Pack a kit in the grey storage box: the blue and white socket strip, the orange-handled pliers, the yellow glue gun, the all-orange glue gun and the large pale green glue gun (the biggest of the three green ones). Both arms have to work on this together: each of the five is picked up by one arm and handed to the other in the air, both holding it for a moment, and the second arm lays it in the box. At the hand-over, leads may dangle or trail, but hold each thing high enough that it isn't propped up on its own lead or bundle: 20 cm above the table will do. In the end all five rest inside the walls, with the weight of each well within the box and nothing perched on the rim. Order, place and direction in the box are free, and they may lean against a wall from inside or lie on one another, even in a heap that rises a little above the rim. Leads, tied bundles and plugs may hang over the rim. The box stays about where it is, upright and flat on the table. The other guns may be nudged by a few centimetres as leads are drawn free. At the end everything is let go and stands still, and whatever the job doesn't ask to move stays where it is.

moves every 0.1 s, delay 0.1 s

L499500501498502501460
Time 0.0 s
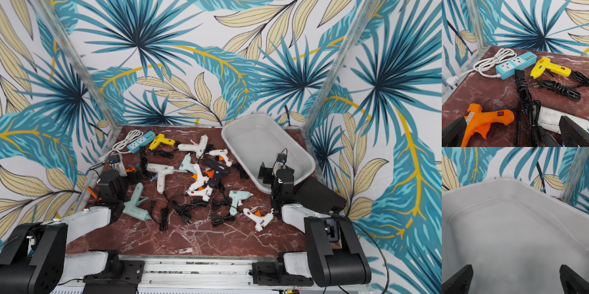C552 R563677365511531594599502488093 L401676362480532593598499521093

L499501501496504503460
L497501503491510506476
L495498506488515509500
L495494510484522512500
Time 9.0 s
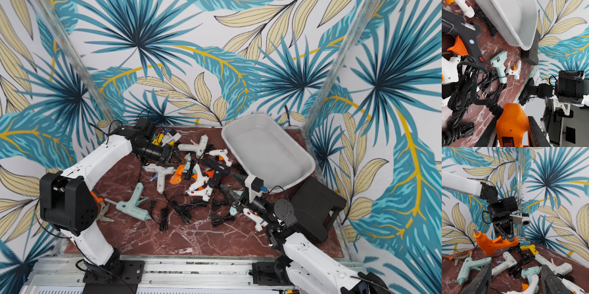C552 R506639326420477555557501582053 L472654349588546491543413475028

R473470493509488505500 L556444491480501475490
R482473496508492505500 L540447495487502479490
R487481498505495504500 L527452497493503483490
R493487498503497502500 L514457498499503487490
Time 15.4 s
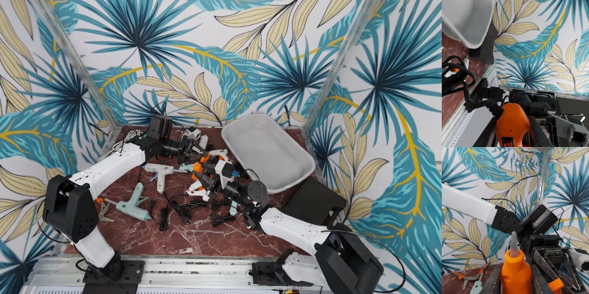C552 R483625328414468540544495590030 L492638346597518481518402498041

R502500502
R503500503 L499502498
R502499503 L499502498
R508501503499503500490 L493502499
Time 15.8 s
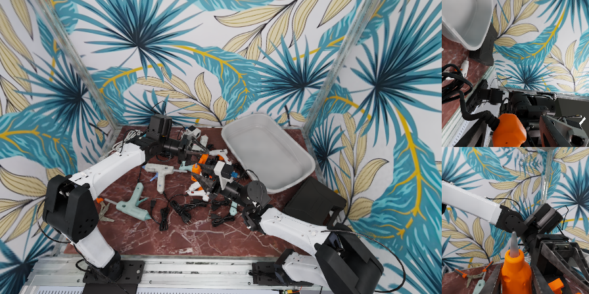C552 R483626327413469538542494591030 L492638347597518482518402498053

R514502502498504499490 L487500500500498499500
R526503507495508495490 L474501500501495501500
R536499511492512492490 L462501500502492503500
R543496524488517487490 L451504498506489509500
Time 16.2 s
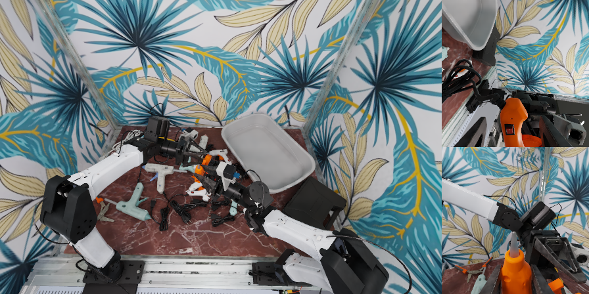C552 R486627327414473542545496589030 L488640347597519485519402500053

R543500533483520482490 L445512495508487514500
R542506545478522477490 L443525491508487522500
R542512548475523474490 L443536488507487527500
R544521548472523472490 L444542487506489532500
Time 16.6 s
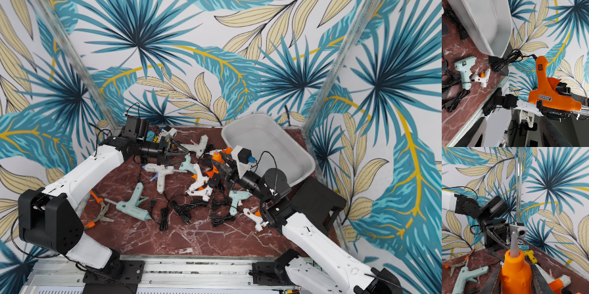C552 R501621337421489561561500579030 L470642349595532503532405495053

R545527546471522472490 L443544485505490535500
R547534545470521471490 L441543485504493537500
R549538542469520472490 L439543485503494538500
R549546538469519472490 L438543484502496539500
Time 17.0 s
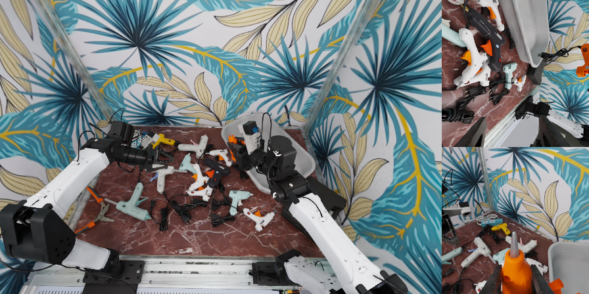C552 R514623354439524575578503562030 L453653348579559518560421495053

R548551534470517472490 L437544483501497539500
R546562529470516473490 L437542483500499539500
R545568527469515473490 L436540484500499540500
R546571524470515474490 L435538486499500540500
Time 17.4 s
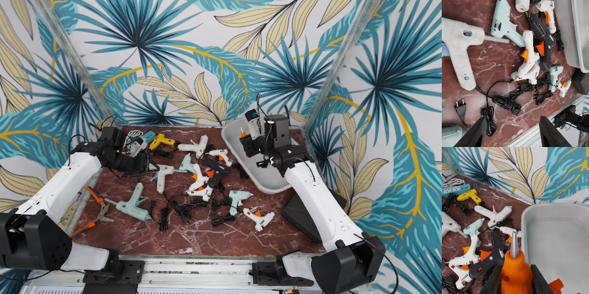C552 R527638367463560571589500547030 L435665346552582524585447496053

R548569524470514474490 L434537486499500540500
R551568522471514474490 L439532488498500536500
R552567521472513475490 L445527490499500533500
R549567522474512476490 L459517494500501525500
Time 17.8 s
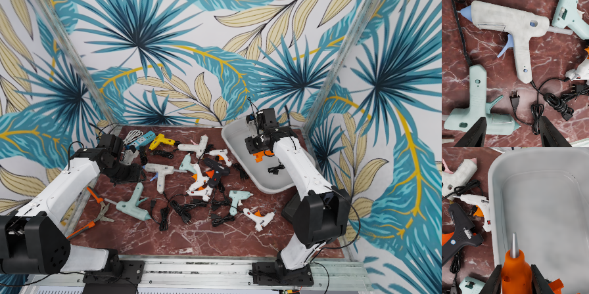C552 R540661378489585552594492534030 L418676343520595523598480498053

R546567522475511478490 L470510496500501519500
R539564525479509480490 L481503497501501512500
R534563525481508483490 L488500497500501507500
R527560517484506486490 L492500496499501504500
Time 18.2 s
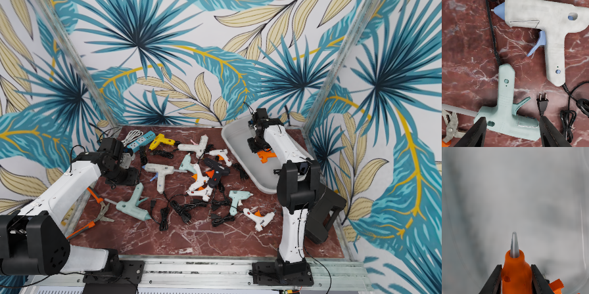C552 R550683389510594532594481527030 L410680343504597524600497497053

R523554510486505489490 L494500496
R517541499490503492490 L495499496
R513529495493502495490 L496500495
R510518493496502496490 L497500496
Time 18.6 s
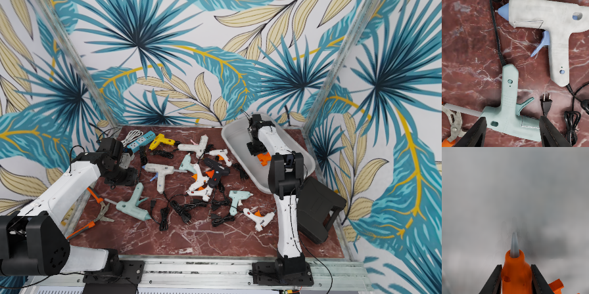C552 R555700395519596521593476527030 L409680343502597525600499497053

R509514493497502497490 L498500496
R509513492496502497490 L499500496
R509509492496502497490 L500499497
R509506492496502498490 L500499498
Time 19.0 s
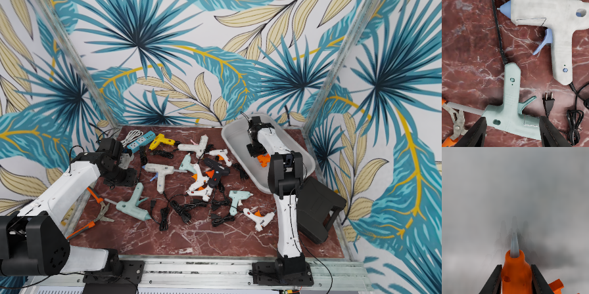C552 R555702395520596522593475526030 L408680342501597524600500496053

R509507492496502497490
R509507491495501497490
R509507491495501497490
R508507491495501498490
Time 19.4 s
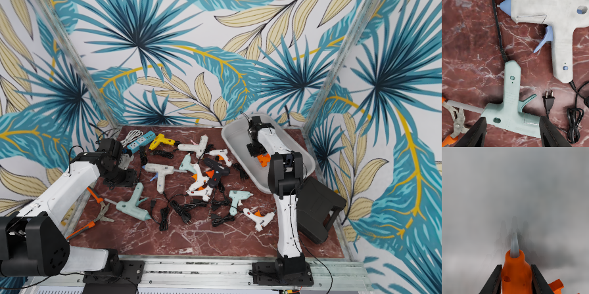C552 R555702395520595522593475526030 L408680341501597523600500496053

R507506492496501498490
R504506493496501498490
R501505495497500499490
R499503498
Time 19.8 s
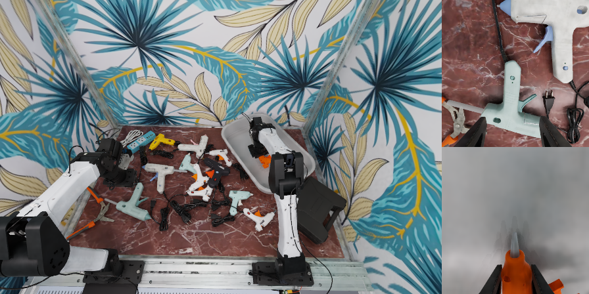C552 R558703394522596519593473526030 L408680341501597523600500496053

R498499500
R497497502
R498497502
R498497502
R498497502
R498497502
R499497502
R499497502
R499497502
R498497502501500501518 L500504501
R499498502501500501518 L499509501
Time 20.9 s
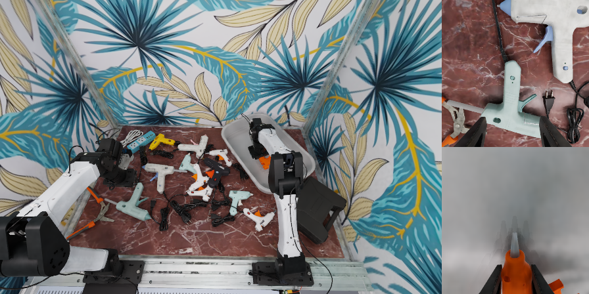C552 R558704393523596518593473526030 L408680341501597523600500496053

R499498502501500501517 L498521502
L497534501500501500500
R499497500 L496547500
R499495500 L496554503499503500500
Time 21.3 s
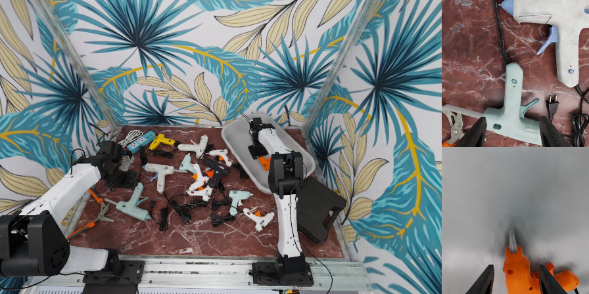C552 R558704393522596518593474526047 L407685341501597524600500497053

R499485499 L497553507
R499476498 L499549509501503500500
R499461493 L500538509502502500500
R499449487 L501530508
